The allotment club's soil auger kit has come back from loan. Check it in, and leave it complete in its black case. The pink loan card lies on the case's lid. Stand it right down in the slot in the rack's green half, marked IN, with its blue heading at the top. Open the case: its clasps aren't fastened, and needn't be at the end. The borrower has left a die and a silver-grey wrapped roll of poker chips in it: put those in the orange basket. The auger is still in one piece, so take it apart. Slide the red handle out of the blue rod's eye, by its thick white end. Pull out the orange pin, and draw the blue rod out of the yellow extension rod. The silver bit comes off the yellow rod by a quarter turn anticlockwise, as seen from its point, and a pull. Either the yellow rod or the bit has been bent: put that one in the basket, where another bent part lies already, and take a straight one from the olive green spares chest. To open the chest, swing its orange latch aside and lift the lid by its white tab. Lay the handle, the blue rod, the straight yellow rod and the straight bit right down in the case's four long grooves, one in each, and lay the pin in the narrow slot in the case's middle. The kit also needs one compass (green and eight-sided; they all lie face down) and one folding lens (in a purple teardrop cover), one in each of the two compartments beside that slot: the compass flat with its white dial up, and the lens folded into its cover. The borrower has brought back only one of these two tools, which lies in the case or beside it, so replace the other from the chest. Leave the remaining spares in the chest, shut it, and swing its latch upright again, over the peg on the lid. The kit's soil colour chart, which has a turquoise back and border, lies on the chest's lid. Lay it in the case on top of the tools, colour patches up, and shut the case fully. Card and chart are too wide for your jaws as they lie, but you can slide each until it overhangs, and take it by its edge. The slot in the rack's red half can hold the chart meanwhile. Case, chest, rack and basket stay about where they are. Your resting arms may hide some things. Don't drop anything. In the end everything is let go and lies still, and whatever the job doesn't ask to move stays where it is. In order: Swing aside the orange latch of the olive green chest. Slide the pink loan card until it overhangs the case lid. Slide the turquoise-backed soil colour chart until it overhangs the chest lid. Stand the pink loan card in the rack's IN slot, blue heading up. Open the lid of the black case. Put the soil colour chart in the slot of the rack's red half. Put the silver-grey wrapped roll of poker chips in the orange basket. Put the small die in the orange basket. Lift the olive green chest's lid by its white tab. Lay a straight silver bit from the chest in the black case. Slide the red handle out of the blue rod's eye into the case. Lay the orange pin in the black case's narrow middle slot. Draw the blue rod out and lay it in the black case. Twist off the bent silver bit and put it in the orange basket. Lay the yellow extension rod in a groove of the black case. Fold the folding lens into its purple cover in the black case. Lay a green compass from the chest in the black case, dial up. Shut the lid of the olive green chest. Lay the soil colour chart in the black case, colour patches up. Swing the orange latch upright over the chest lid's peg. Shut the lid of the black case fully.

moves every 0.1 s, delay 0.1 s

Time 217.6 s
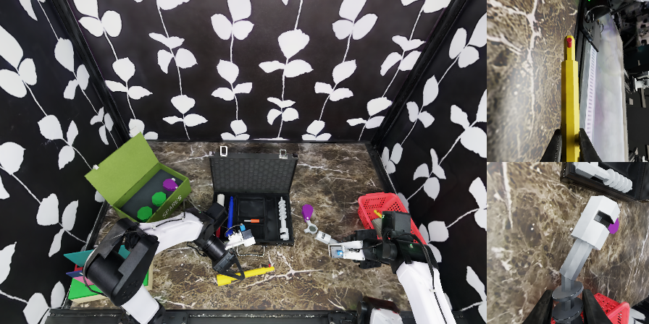C550 R579692331473585545497453588027 L498699309568555451517424437016

R525494511492523509490 L518501540515477512490
R526495511492524509490 L519502540515476513490
R527495510492525508490 L519503541515475514490
R528496510491525508490 L519501542516475513490
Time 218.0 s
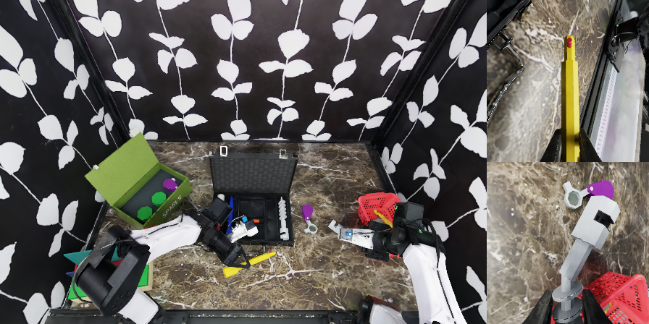C550 R589692336478588543522462590027 L503700317568566470537432436016

R529496510491526507490 L519498545517474512490
R530497509491526507490 L521494549519474511490
R530497509490526507490 L523490553521473511490
R530497508490527507490 L524489555521472511490
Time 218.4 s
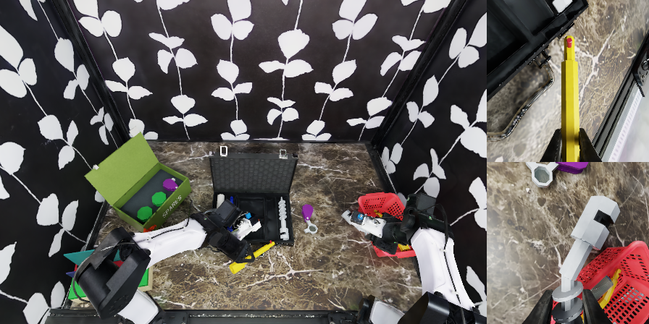C550 R599691340484590540546471584027 L506703324561578489559445441016

R529498508490527507490 L523492555521471511490
R529498507490527507490 L520493554520471512490
R529498506490527508490 L519492554520471511490
R529498506490527508490 L518489554521471511490
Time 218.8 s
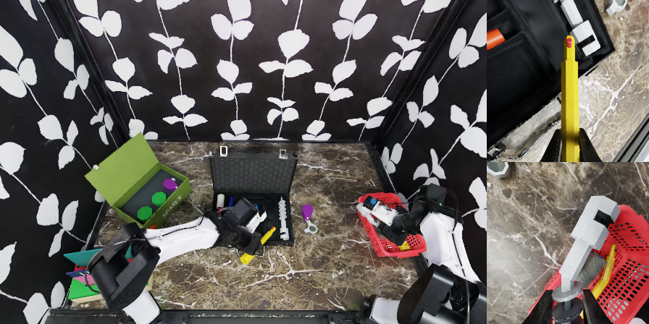C550 R609690345489593536568481571027 L512704334550586510577462449016

R528498506489527508490 L517489552521470511490
R527499505489527508490 L517489550520471511490
R527499505489527508490 L516489547520472511490
R526501504489526507490 L514489547520472512490
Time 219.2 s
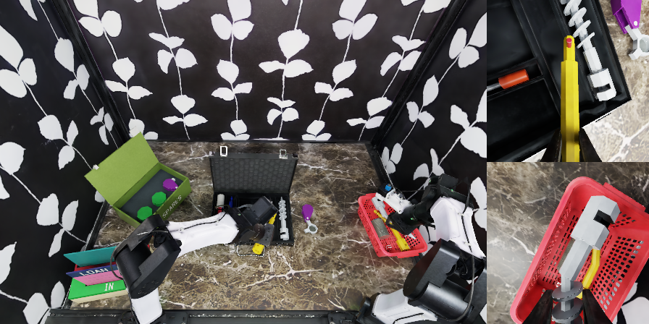C550 R620689349492595530585490553027 L518705345535589530590477463016

R525502504489524507490 L511488545520472513490
R522514506493518505490 L507489543520472513490
R520524508497513503490 L502489540520473513490
R512522504499508502490 L496489530517478510490
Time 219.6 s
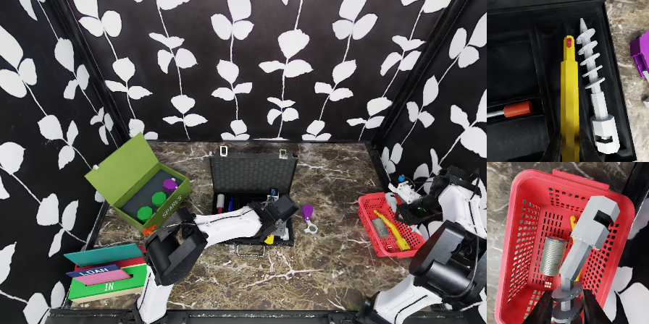C550 R629691353494597525594497534027 L524706355516588545598491481016

R506525502500505501490 L497494522515484507490
R501527499 L498498516513490504490
R499529497 L504500516512493502490
R500524498499501502490 L506498515512494501490
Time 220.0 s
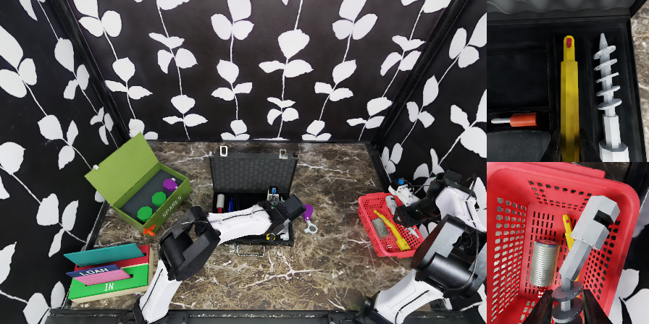C550 R631699354495597525595498530027 L523710359504586550600499493016

R500520498 L508497514512495500490
R500518498 L507499513511496500490
R498518496 L507502512511496500490
R498518496 L506505512510496500490
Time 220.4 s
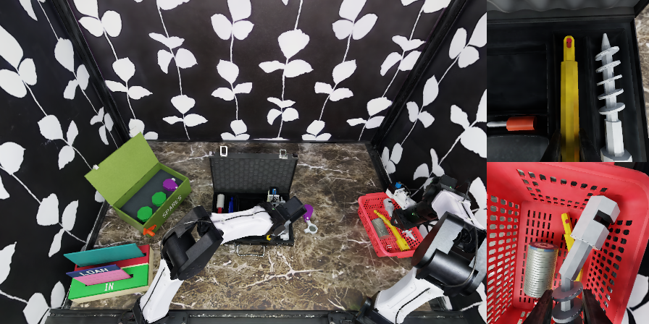C550 R631702355495597525595497530027 L524710360504585552600499494016

R498517496 L505508511509497501490
R498516496 L504511509509497501490
R497513495 L502509508508497502490
R496511494497500503490 L501502507508497502490
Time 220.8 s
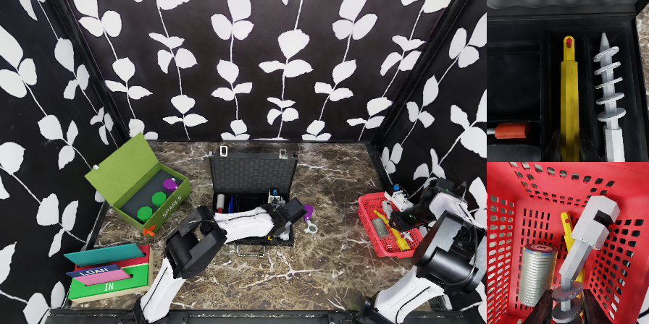C550 R631705355495597525595497530027 L525713361504585553600499494016

R496509493497500503490 L500502507508497502490
R496508493497500503490 L500503507508497502490
R496506493497500503490 L500502507508497502490
R496506493498500503490 L500502507508497502490
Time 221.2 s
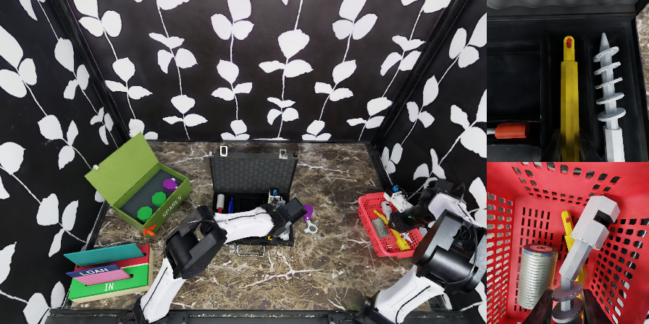C550 R631706354495597525595497530027 L525713361504585553600499494016

R496506493498500503490 L500503507508497502490
R496506493497500503490 L500502507508497502490
R496506493497500503490 L500503507507497502490
R496506494498500503490 L500503507507497501490
R496504495 L500503507506497501490
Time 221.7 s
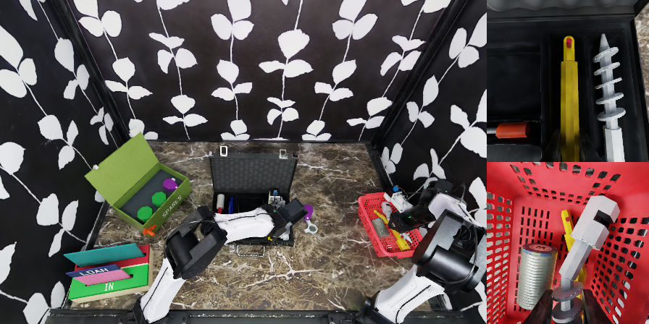C550 R631707354495597524596498529027 L525712360504584554600499494016

R496503497 L500503507506497501490
R497501499 L500504506505497501490
R498500500 L500504507505497501490
R498500501 L500504507505497500490
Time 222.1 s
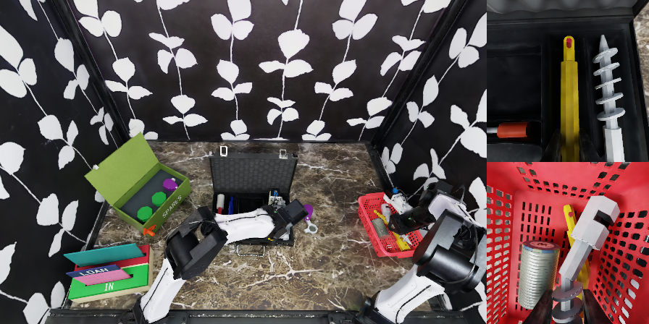C550 R631708353494597523596499529027 L525712360503583555600500494016

L500504507505497500490
L500504506504497500490
L500504506504497500490
L500504506504497500490
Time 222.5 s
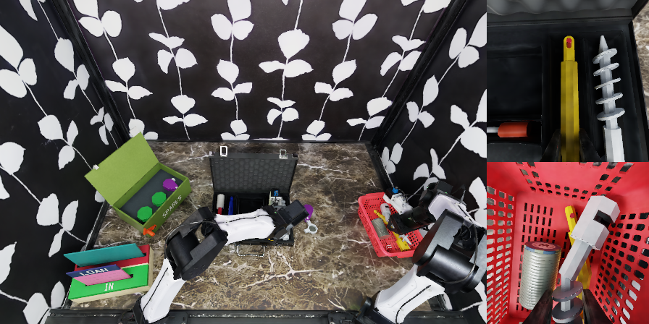C550 R630708353493597524596500530027 L525712360503583556600501494016

L500504507504497500490
L500500507503497500490
L500496506503497499490
L499492506503497500490
L498489505503498500490
L499489505503498500490
L500488506503498499490
L501488506503498499490
L500488506503498499490
L502492506504498499490
L503494507504498498490
L504495507504498498490
L503498508504498498490
L503501507504498498490
L502503507504498499490
L501503506503498499490
L500504506503498500490
L500504506503498500490
L501504505503498500490
L501504506503498500490
L501504506503498499490
L500504506503498499490
L501504506503498500490
L501504505503498500490
L501504505503498499490
L500504506503498500490
L500504506503498500490
L501504505503498500490
L501504505503498500490
L501504506503498500490
L500496506503497500490
L500487506503497499490
L500488506503498500490
L500488506503498500490
L500488506503498500490
L500488506503498500490
L502492507504498499490
L503494507504498498490
L503495507504498498490
L503498507504498498490
L502501507504498499490
L502503506503498499490
L501504506503498499490
L500504505503498500490
L500504505503498500490
L501504505503498500490
L500504505503498500490
L500504505503498500490
L500504506503498500490
L500504506503498500490
L500504505503498500490
L501504505503498500490
L500504505503498500490
L500504506503498500490
L500504506503498500490
L500504505503498500490
L500504505503498500490
R500499500500500500514 L501498508504498500490
R500500500499500500513 L501491511504497500490
R500493500500500500511 L501491510504497500490
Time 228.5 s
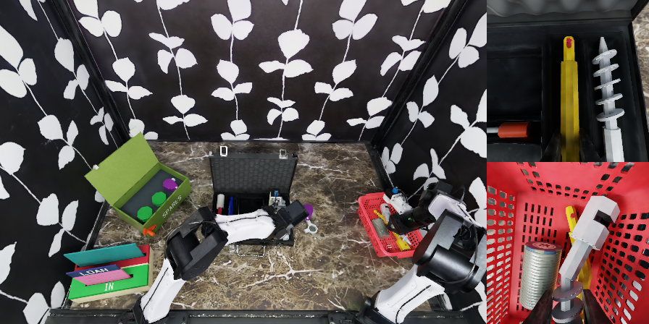C550 R630708353493597524596500530039 L525712361502582556600501494016

R500487500 L501492509504498499490
R499478497498500501500 L501494507504498499490
R497470496498500501500 L501497507504499499490
R498464497 L500498505504499500490
